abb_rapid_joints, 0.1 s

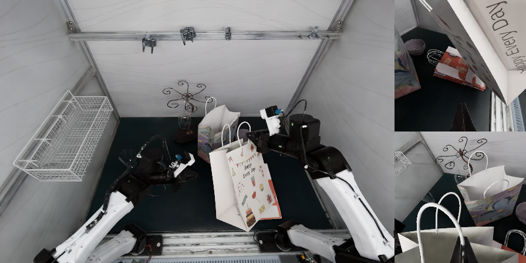R joints 20 64 82 -46 -21 11, 281 -139 394, 66 62 -43, 52 -79 -33, 3. L joints -32 53 48 -25 40 14, 187 65 273, 22 -90 -39, -95 -28 11, 0. Camera -124 65 890, 65 -2 -76, -2 -100 1
T_ROB_R: MoveAbsJ [20.0,63.8,82.4,-46.3,-20.7,11.5], vmax, fine, tool0;
T_ROB_R: g_MoveTo 2.9;
T_ROB_L: MoveAbsJ [-32.2,53.2,47.7,-25.1,40.1,14.5], vmax, fine, tool0;
T_ROB_L: g_MoveTo 0.0;

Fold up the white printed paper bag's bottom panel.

T_ROB_R: MoveAbsJ [18.2,67.2,85.7,-55.0,-17.5,9.1], vmax, fine, tool0;
T_ROB_R: g_MoveTo 0.0;
T_ROB_L: MoveAbsJ [-43.2,52.3,44.6,-23.2,25.1,8.3], vmax, fine, tool0;
T_ROB_L: g_MoveTo 0.4;
